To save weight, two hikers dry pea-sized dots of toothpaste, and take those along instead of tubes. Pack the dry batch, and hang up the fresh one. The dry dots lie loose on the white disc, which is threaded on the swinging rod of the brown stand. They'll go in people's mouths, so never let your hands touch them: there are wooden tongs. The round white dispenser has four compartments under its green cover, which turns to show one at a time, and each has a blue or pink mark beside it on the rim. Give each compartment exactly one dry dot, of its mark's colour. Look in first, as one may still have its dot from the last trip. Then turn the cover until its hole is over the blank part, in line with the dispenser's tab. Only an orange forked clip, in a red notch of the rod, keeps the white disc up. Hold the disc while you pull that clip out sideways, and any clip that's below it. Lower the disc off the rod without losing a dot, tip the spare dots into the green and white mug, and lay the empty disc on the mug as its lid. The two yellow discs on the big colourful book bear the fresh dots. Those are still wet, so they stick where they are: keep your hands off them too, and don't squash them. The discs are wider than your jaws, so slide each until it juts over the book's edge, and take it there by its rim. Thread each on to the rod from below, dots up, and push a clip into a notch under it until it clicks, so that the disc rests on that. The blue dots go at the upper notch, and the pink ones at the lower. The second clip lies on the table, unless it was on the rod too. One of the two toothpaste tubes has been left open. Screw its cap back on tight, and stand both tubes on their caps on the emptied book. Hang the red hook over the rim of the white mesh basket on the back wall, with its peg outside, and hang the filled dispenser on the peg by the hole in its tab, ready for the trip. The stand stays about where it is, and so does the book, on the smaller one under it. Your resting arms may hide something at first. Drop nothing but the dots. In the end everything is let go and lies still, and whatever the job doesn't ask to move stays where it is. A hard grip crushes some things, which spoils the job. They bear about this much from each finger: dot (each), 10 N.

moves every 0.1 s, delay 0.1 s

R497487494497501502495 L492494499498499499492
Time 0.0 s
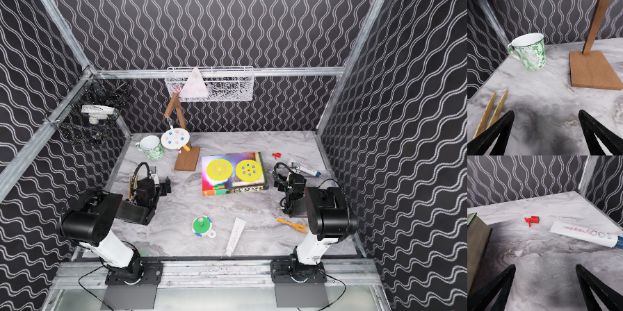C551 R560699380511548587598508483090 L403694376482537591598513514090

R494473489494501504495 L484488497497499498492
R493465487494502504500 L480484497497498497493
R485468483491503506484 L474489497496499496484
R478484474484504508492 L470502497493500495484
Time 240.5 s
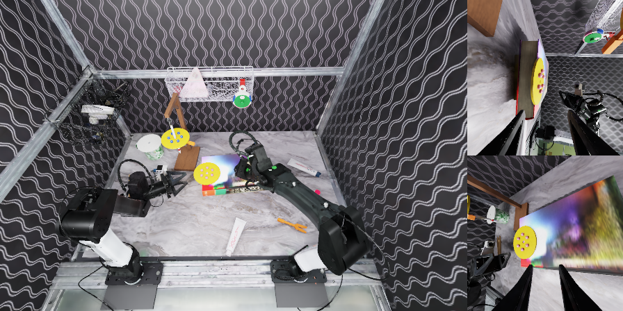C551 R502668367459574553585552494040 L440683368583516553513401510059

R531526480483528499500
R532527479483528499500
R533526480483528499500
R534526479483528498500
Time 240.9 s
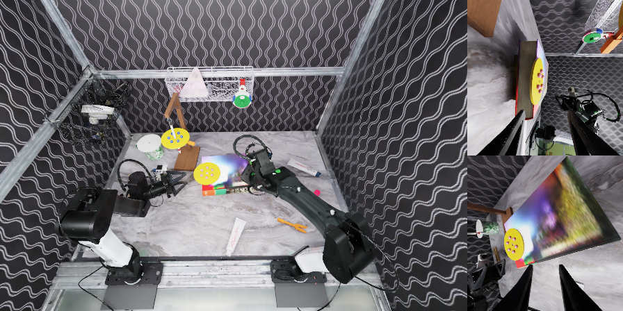C551 R509672360468581550579552466040 L440682368583516553513401510059

R534526479483528498500
R535526479483528498500
R537526478483529498500
R537526477483528497500
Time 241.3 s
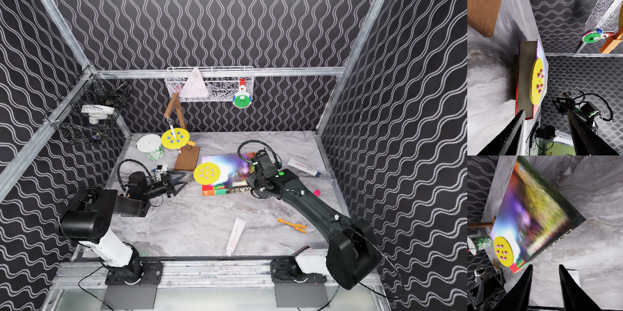C551 R516676354476587543567547442040 L440682368583516553513401510059

R536525476483528497500
R535525476482528497500
R535524475482528497500
R535524474482527497500
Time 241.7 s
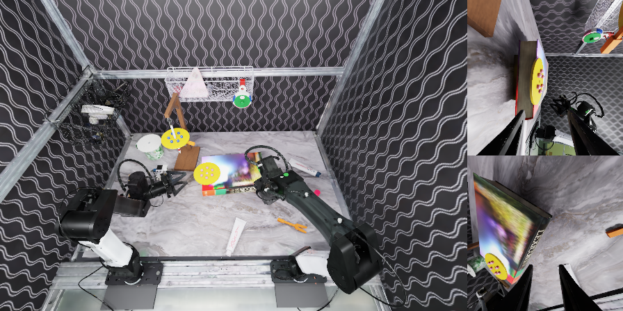C551 R524681348484592535548538421040 L440682368583516553513401510059

R534524472482527497500
R532523471482526497500
R529523470482526498500
R528522470481526498500
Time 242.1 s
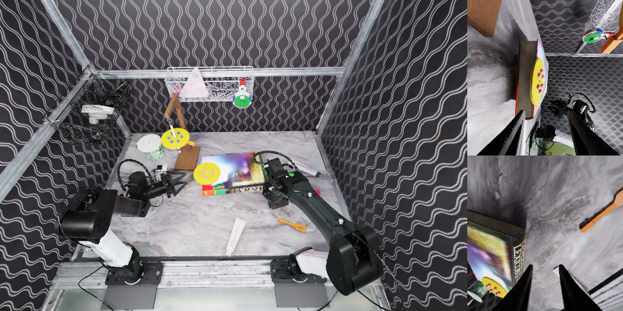C551 R534685342491597524523525406040 L440682368583516553513401510059

R527522470481526498500
R527521469480526498500
R525523469480524498500
R522524470481522498500
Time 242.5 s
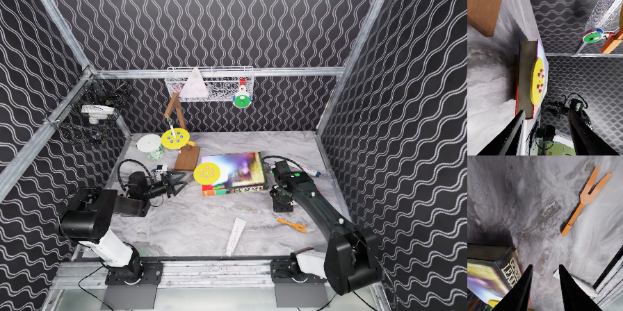C551 R540688337493599515501515401040 L440682368583516553513401510059

R516521475484516498500
R511522480486510497500
R507522485489506497500
R506523487490504497500
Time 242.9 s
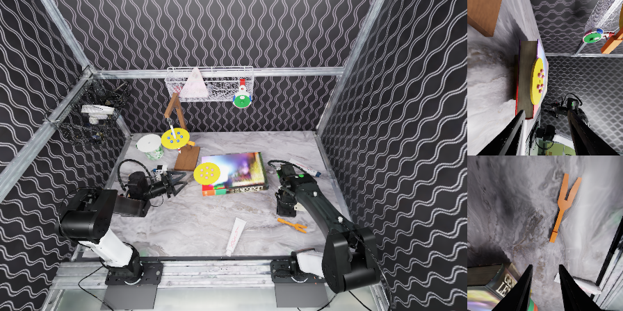C551 R543692333493599507486506401040 L440682368583516553513401510059

R506521490492503497500
R506519493493502497500
R506519493494502496500
R506519493493502496500
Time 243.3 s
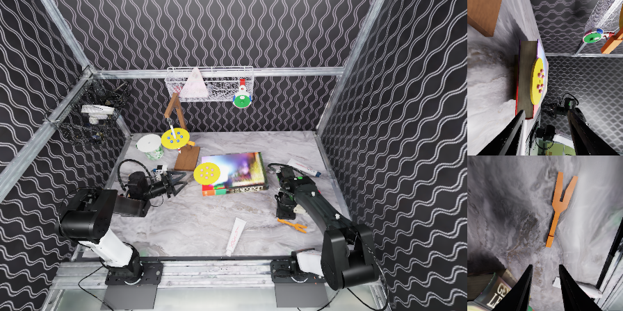C551 R544696332492600505485504401040 L440682368583516553513401510059

R506518492493502496500
R506514493494502496500
R506512492494502496500
R506510492494502496500
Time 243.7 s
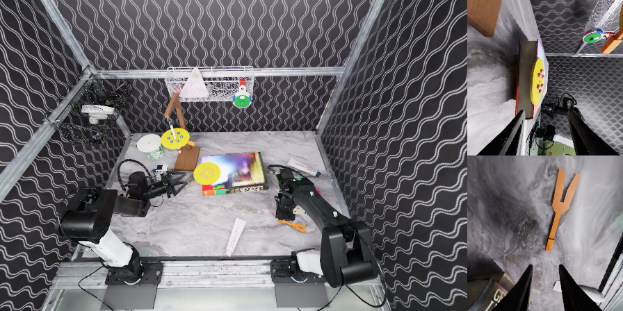C551 R544698332493600505484503401040 L440682368583516553513401510059

R506510492494502496500
R506510491493501496500
R506510491493501496500
R506508492494501496500
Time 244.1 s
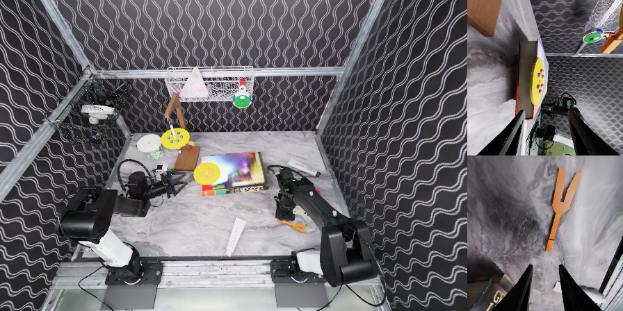C551 R544699332493600503484502401040 L440682368583516553513401510059

R505505494496501497500
R505502495497501497500
R504501496
R503500497
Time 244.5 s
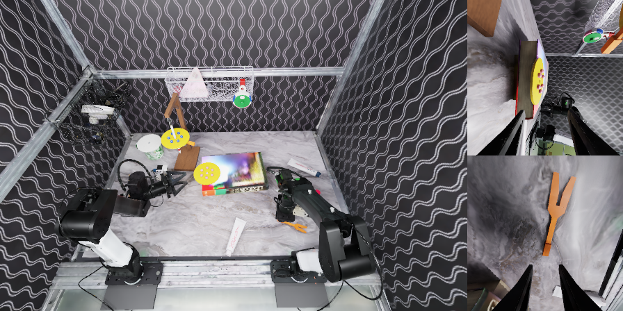C551 R545701331495600500483499401040 L440682368583516553513401510059

R501500498
hold
hold
hold
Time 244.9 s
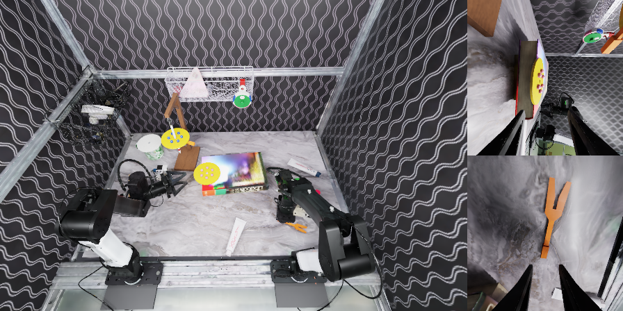C551 R545701330496600499482498402040 L440682368583516553513401510059

hold
R500509502 L509507504
R501519502 L518514508
R501524502 L518515511
R500521505 L513512511
R499516509505500501500 L509504514501497499500
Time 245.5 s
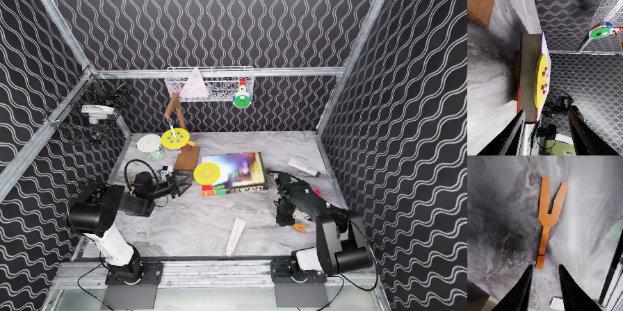C551 R546706328497600495482494402040 L445686368585517550514402511059

R499515510505500501500 L511501515502497499500
R499511508504500501500 L515504515
R499506508504500501500 L516506514
R499502508504500501500 L510506512499497500500
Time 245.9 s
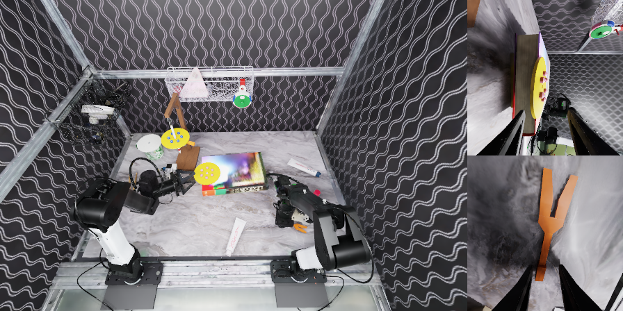C551 R546710328497600496482496402040 L449686372585516551513401509059

R499501506503500501500 L504505509499496500500
R499501505 L499504507499496500500
R499501504 L499505505498497500500
R499501503502499501461 L499505504
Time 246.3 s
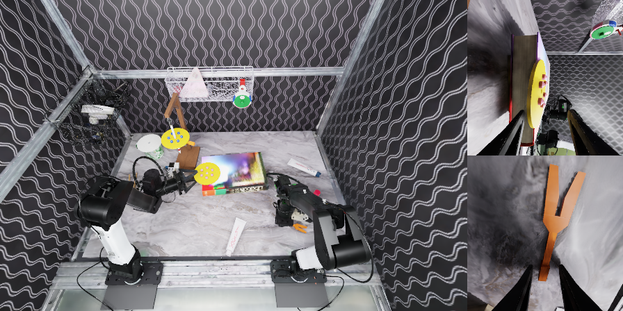C551 R546710329496600498481497402040 L451686373584516552514401508059

R499500502501499501461 L500505503
R499500501501499501483 L500505503
R499500501501500501489 L500504502
R499500501501500501489
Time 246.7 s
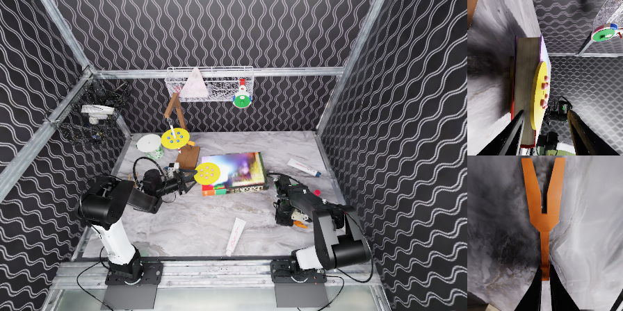C551 R546711330496600499481498402012 L451687374583517553514401510059

R499500501501500501490
R499485501
R499471501
R498461503500496500490 L500500500501500500460
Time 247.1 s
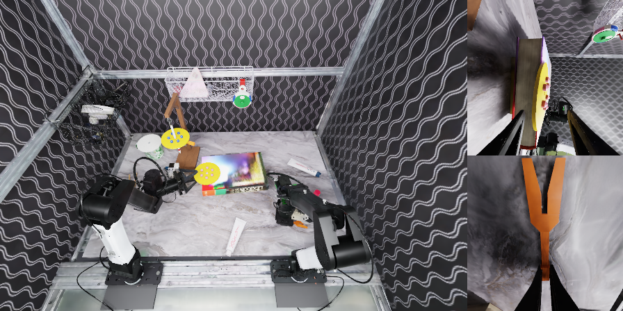C551 R546710330496600499481499402012 L451688374583517553513401510059

R496457505500492500490 L500500500500500500460
R494465505497485499490 L500500499500500500460
R493472503496479499490 L500500499500500500480
R492476505496474499490 L500500499500500500493
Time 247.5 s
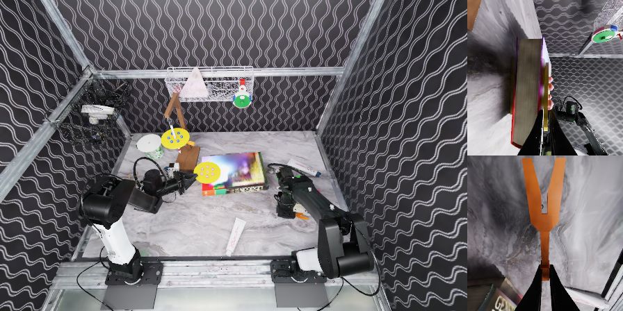C551 R545699334495600503488503401012 L451687374583517553513401510006

R490478507496471499490
R489479509496470499490
R488478510496470499490
R488478510497470499490
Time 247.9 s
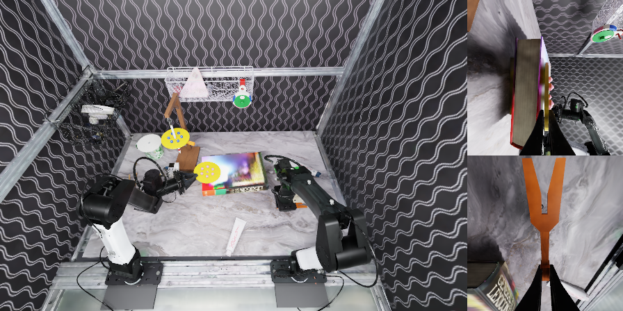C551 R543692339495600501513502401012 L451687374583516553513401510005

R488478510497469499490
R488479509497469499490 L498491499
R488479510497469499490 L497482499
R488481508497472499490 L483479496499497500496
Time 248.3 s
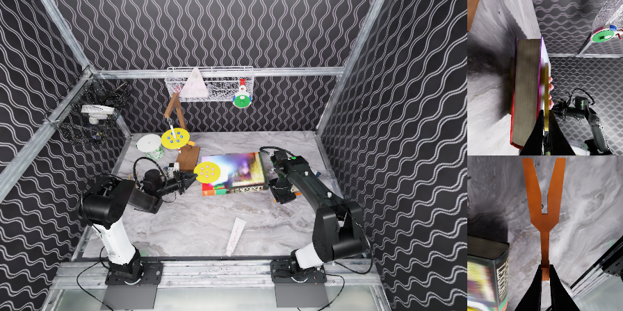C551 R540687344496600500539502408012 L451687374583517553513401510005

R489483507497475499490 L469478495501495500496
R490485505497477499490 L458482493500494500496
R490486506498478499490 L454494491499494501496
R489486506498478499490 L457501488499495502496
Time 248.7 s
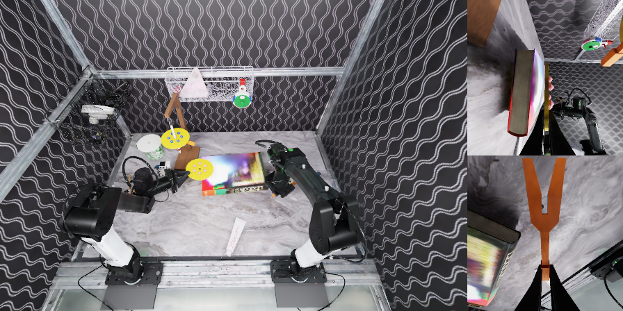C551 R538682347497600499559501419012 L441681374579517559512401512005

R489486507498478499490 L459505486500496502496
R491489504498484499490 L474503488
R491490504498484499490 L475505493502499501496
R490490505498482499490 L473507496503499501496
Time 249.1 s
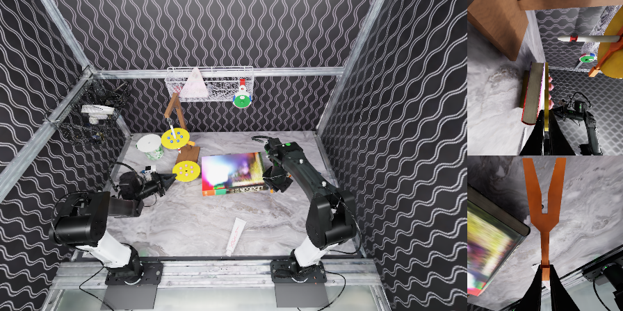C551 R536679350497600498572501431012 L428683371573520565512402516005

R489489508499481499490 L468511497502498502496
R487489510499479499490 L469507510502496502496
R487490510499477499490 L476500521503496502496
R488491508499480499490 L484495524503497501496
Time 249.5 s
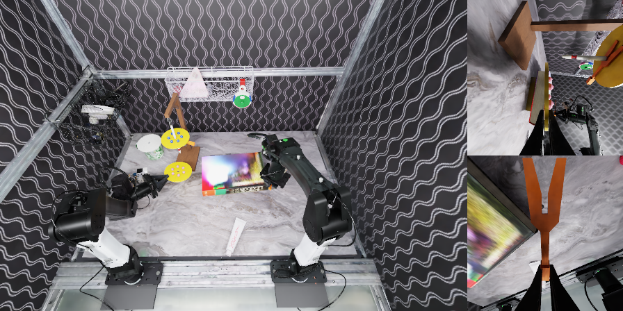C551 R533677354498600497584500446012 L418687373568521570511402518005

R486493509499478499490 L493492528504498501496
R485494510499475499490 L500494530503499501496
R481496514499472499490 L506497533
R480499515499471499490 L510497535
